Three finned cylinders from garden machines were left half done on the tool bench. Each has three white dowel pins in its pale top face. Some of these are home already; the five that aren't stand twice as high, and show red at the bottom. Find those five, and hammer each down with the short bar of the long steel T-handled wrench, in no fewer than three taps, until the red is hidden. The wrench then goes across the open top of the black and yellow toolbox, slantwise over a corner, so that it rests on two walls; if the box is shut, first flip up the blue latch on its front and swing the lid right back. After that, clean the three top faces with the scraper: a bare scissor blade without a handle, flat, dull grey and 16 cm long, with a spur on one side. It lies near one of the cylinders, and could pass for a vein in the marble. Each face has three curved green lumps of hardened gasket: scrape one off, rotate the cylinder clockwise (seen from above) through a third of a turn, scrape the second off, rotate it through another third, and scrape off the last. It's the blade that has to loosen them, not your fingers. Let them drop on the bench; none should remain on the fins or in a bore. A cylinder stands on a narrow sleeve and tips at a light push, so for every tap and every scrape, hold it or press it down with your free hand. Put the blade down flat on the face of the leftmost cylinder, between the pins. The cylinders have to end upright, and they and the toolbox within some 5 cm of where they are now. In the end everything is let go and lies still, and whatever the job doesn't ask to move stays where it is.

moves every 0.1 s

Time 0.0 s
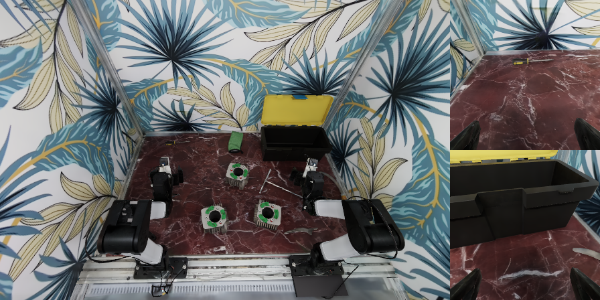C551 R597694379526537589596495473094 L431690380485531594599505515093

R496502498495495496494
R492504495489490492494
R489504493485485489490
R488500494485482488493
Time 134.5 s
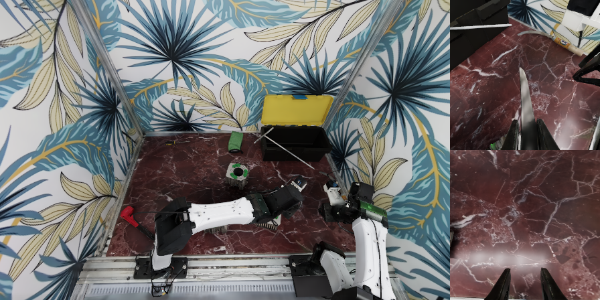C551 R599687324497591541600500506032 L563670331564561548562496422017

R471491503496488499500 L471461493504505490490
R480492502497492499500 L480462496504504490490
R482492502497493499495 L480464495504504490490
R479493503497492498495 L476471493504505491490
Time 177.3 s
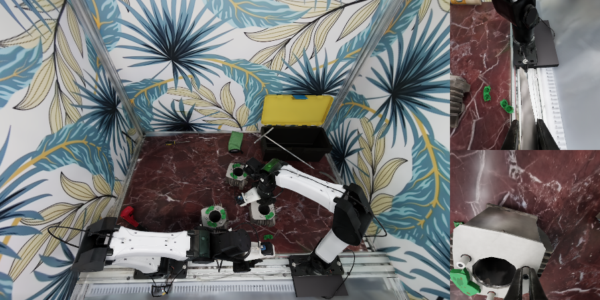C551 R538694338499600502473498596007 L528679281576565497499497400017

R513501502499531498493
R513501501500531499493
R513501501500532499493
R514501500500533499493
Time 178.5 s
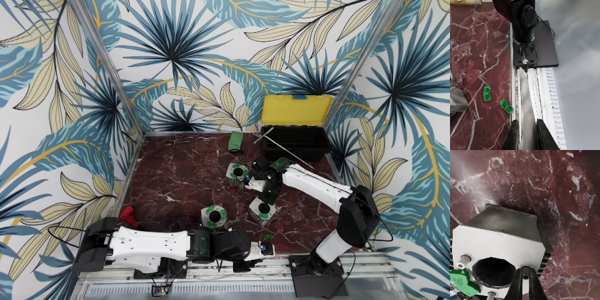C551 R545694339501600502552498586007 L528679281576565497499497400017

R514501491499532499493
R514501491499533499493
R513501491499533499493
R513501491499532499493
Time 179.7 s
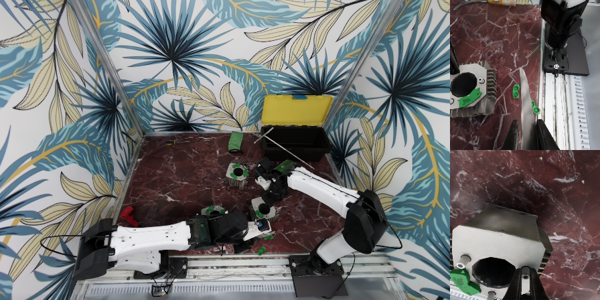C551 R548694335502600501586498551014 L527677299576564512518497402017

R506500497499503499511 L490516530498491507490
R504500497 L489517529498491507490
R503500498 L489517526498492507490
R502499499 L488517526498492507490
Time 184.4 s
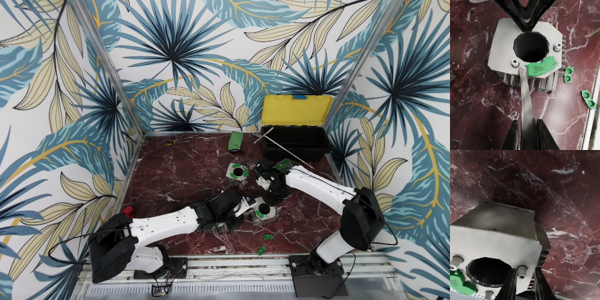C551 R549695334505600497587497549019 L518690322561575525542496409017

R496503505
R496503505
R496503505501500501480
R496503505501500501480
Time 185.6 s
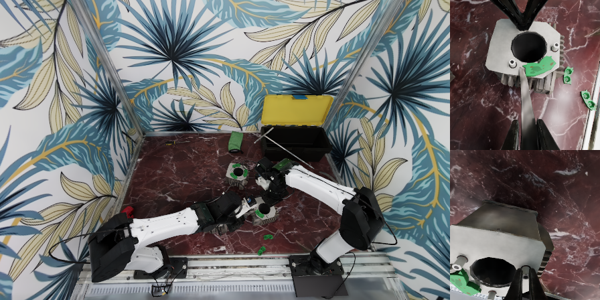C551 R549695334503600496587499549007 L518690321560575527543498410017

R498503505 L515499468499512500490
R498503505 L517499461498514499490
R498503505 L518499457496517498490
R498503505 L513499468497513499490
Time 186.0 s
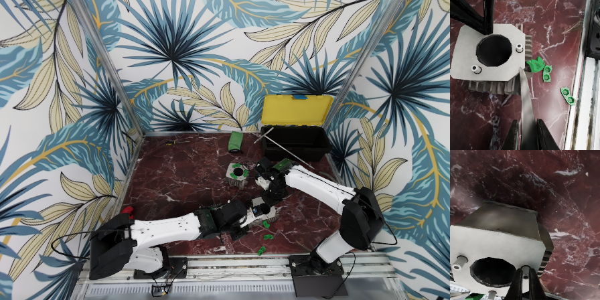C551 R549695334503600496587499550007 L523690311563575519532497405017

R498503505 L506495485499507498490
R498503505 L503491493500504498490
R498503505 L502488494501503497490
R498503505 L502485495502503496490
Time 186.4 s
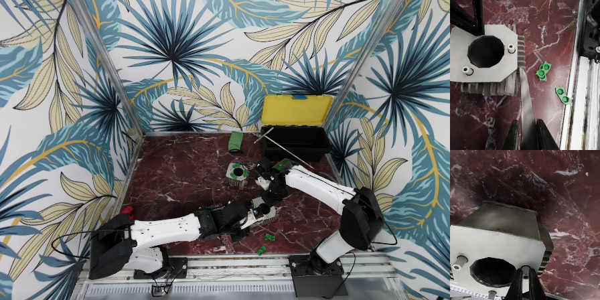C551 R549695334503600496587499550007 L523690310564575517530496405017

R498503505 L502483495502503495490
R498503505 L502482496502503495490
R498503505 L502484495502503496490
R498503505 L502488495501503497490
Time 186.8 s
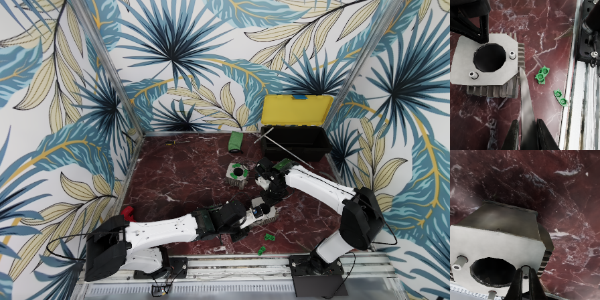C551 R549695334503600496587499550007 L523687310566572518530496405017

R498503505 L502490495501503497490
R498503505 L502491495501503498490
R498503505 L502491496501503498490
R498503505 L502492496501503498490
R498503505 L502492495501503498490
R498503505 L502492496501503498490
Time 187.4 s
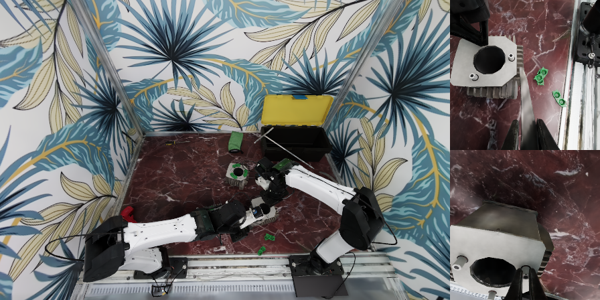C551 R549695334503600496587499550007 L523686309568572518529496404017

R498503505 L501494497
R498503505 L501497499
R498503505
R498503505
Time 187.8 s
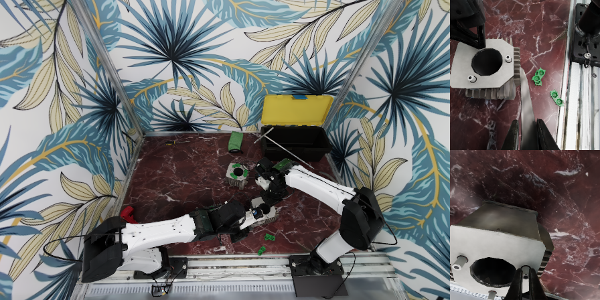C551 R549695334503600496587499550007 L523685309568571517527497404017

R498503505
R498503505 L501498501
R498503505 L501498501
R498503505 L501498501
R498503505 L501498501
R498503505 L501498501
R498503505
R498503505
R498503505
R498503505
R498503505
R498503505502501500514
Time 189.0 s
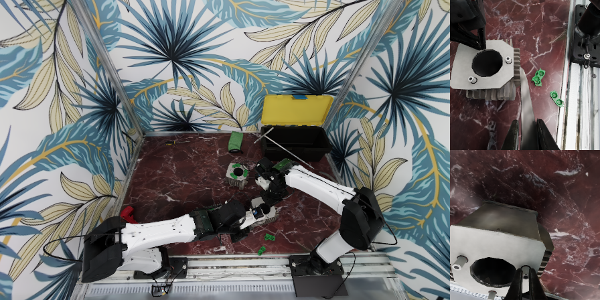C551 R549695334503600496587499550008 L523685309568571517527497404017

R498503505502501500514
R498503505502501500511
R500503503
R501503503
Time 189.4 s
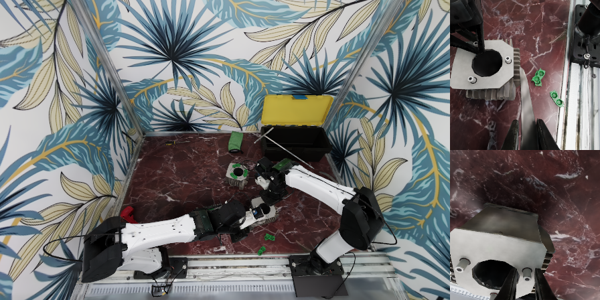C551 R548695335502600497587499549019 L523685309568571517527497404017

R501503502
R501503502
R501503502
R501503502
R501503503
R500489503506500502500 L499491507499495500490
R500474503511500506500 L496481514498490500490
R500460503513500508500 L493476524496484499490
R501448500514500509500 L489478532495478499490
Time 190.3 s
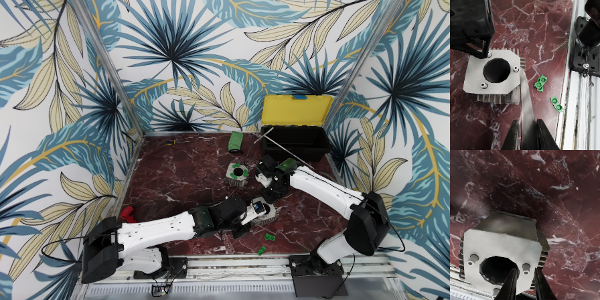C551 R547690337497600506587500549019 L524678312569570520534494406017

R503458496509500506500 L487489525495482500490
R496469508506498504500 L486495525495480501490
R490480519503496502500 L485496528494478500490
R485489529502494501500 L486495532495477499490
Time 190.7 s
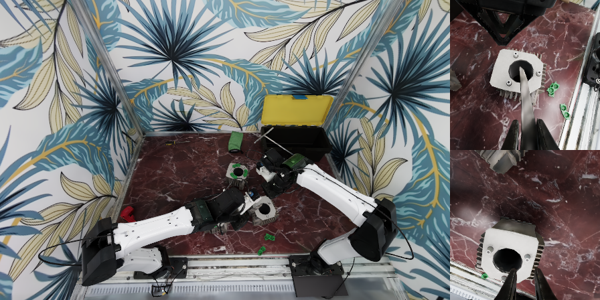C551 R544681341492599513587501550019 L521675320565570529550489414017

R482495535503492501500 L488496532495478499490
R482499535503491501500 L489500528495480499490
R487496525503492502500 L491504520496485501490
R485495527504492503500 L491507520496485501490
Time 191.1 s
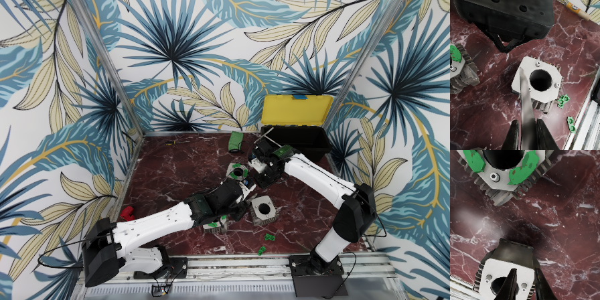C551 R539683352492599514583499555019 L519672327562569537563485424017

R484495529504492503500 L491507521496484500490
R479496537505491504500 L490506526496481499490
R484496527504493503500 L491505521498485500490
R484496526503492503500 L492505522498485499490
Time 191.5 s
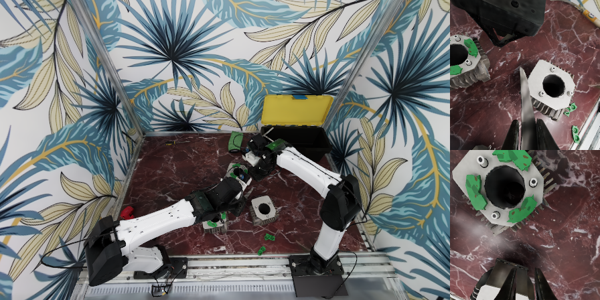C551 R534685362490598517580498560019 L517673333557570542572482433017

R483495528503492503500 L492506523498484498490
R479495536504491504500 L492507528498481497490
R486498525502493503500 L494504523499485498490
R485498524503492503500 L495504524500484497490
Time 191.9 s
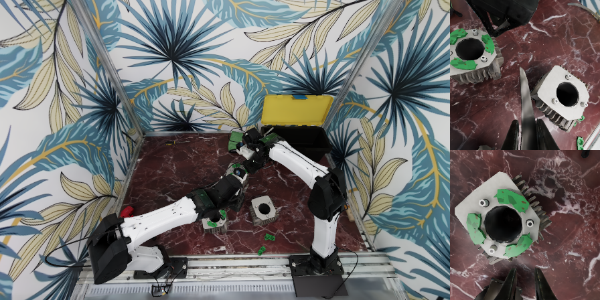C551 R528686373487597520577497564019 L515675338552571547580479443017

R484496525503492503500 L495504524500484496490
R482494529504492503500 L494506526500484496490
R485497525502493502500 L494507524500485496490
R492497512500494501500 L496505518501488497490
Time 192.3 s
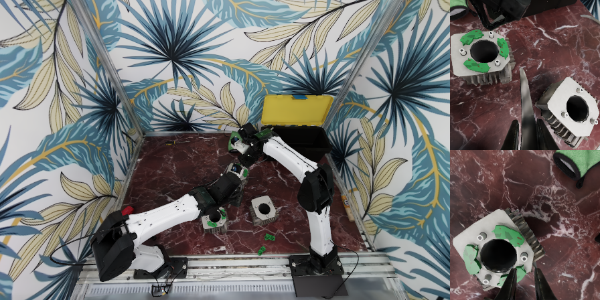C551 R523687383484596524573495568019 L514677343549570552585476453017

R497496502499496501500 L496507517501489498490
R500494495499497501500 L495511517501489498490
R500493495499497501500 L494514517500489498490
R500493495499497501500 L494515516500489499490
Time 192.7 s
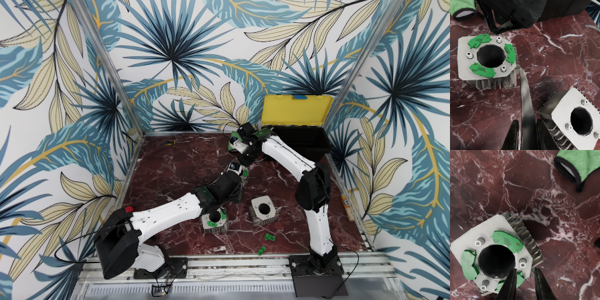C551 R522687384484596523572495569019 L514677347547569555587473459017

R501493496 L493516513500490499490
R500493496 L493518511500491500490
R500493498 L492518511500491500490
R500492500 L491518511500491501490
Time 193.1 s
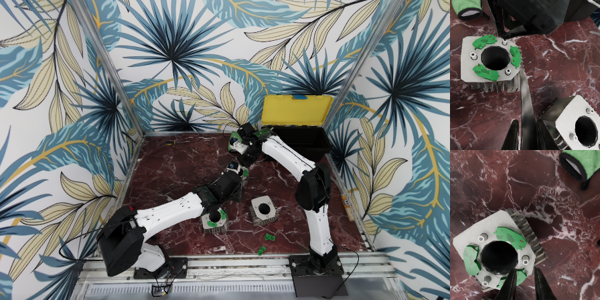C551 R522687382484596521570496571019 L514679349546568557589471464017

R500493501 L492516510500492501490
R500494501 L492514508500494501490
R500495500 L492513505500495501490
R500496500 L492513504500495502490
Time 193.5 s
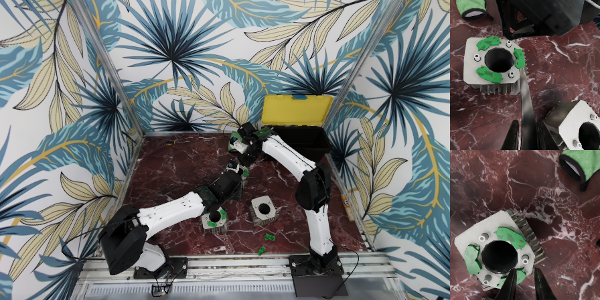C551 R522687383483596521570497571019 L514680350545568559589470466017

R500496500 L493513503500496502490
R500496500 L493512503500496502490
R500496500 L494511503500497502490
R500497500 L496506502500497502490
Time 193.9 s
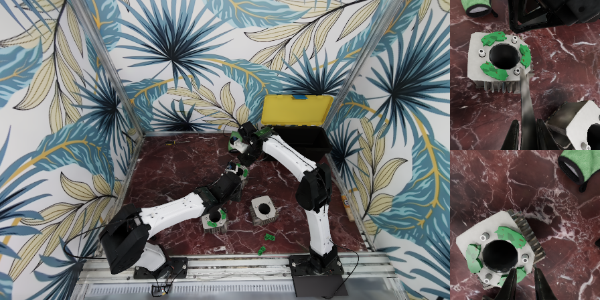C551 R522686383483596522570496571019 L512683351542569559591472469017

L498502502
hold
hold
hold
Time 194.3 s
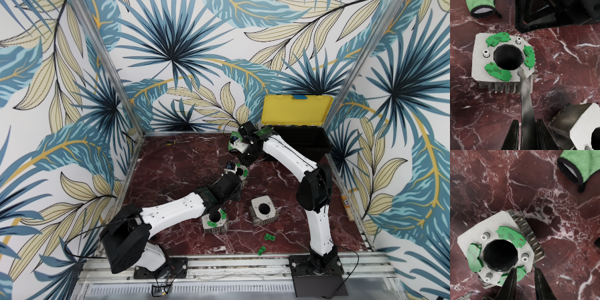C551 R522686383483596522570496571019 L512683351541568561591472470017

hold
R501509500498501499500 L500508499498501501490
R501515500497501498500 L499514499497501503490
R501518500496501498500 L499516499497501503490
R501522500495501497500 L499515499497500503490
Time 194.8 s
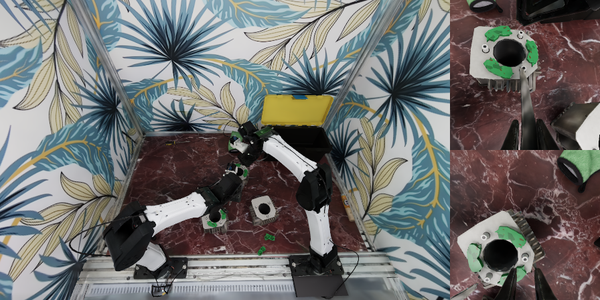C551 R522686383483596522570496571019 L512686351539571559592474471017

R501525500495501497500 L499512499497500502490
R501528500494501497500 L500509500497500502490
R501530500494501496500 L500508500
R501533500493501496500 L500504500
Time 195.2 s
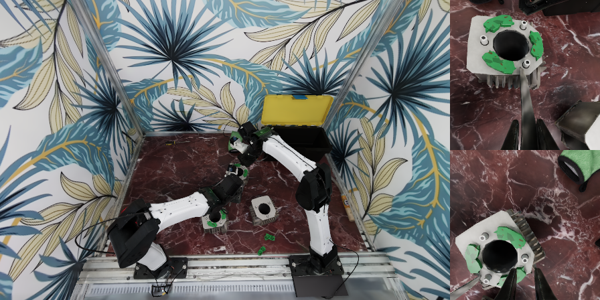C551 R522687383483596521570497571019 L511690351537573558593476471017

R501533500493500496500
R501531499493500496500
R501527500494501497500
R501523499495501497500
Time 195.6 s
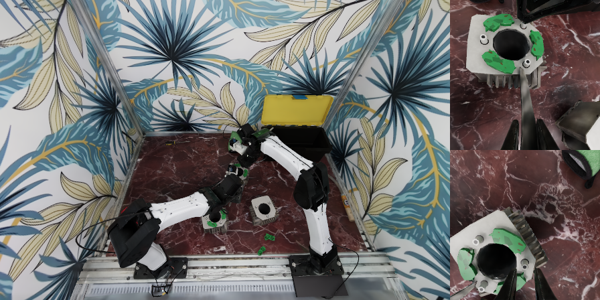C551 R522690383485597519570497571019 L511690351537573558593476471017

R501521499496501498500
R500520499496500498500
R500520499496500498500
R501520499496500497500
R501519499496501498500
R501515499496501498500
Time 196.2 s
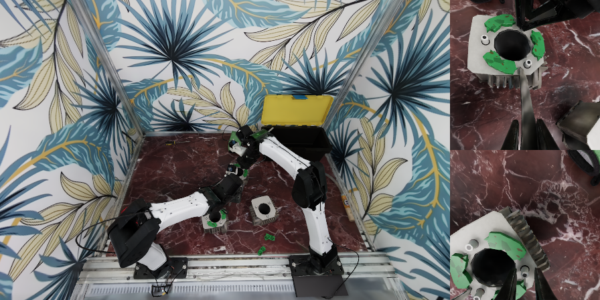C551 R522694383486598517570498571019 L511690352537573558593476472017

R501508499
R501502499
hold
hold
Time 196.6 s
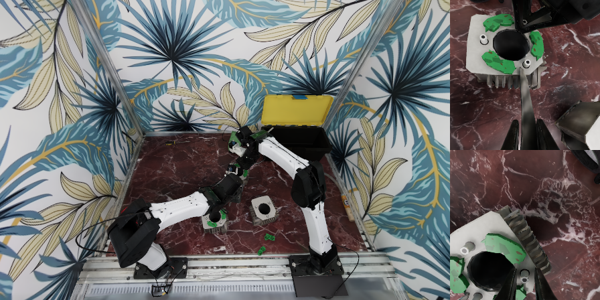C551 R522695383486598516571498571019 L511690351537573557593475471017

hold
R501501499500500500480
R501501499500500500480
R501502499500500499493
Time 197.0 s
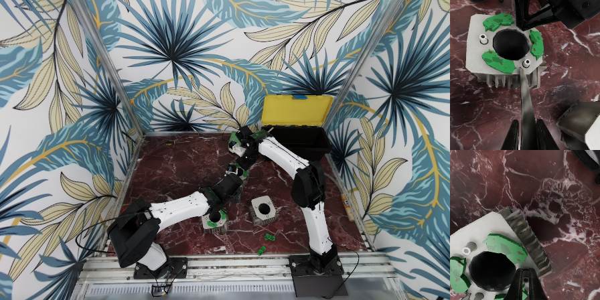C551 R522695383486598516571499571007 L511690351537573557593475471017

R501502500500500499493
R501502500500500499493
R501502500 L495500504500499501490
R501502500 L491500508500497501490
R501502500 L486501513500495501490
L483501515501494500490
L476501521501491501490
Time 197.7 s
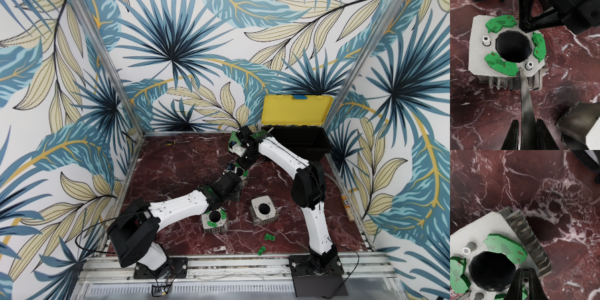C551 R522695383486598516571499571007 L511689353539573556592472472017

L468502526502488502490
L461502530503485504490
L465502525502487504490
L476491515504492500490
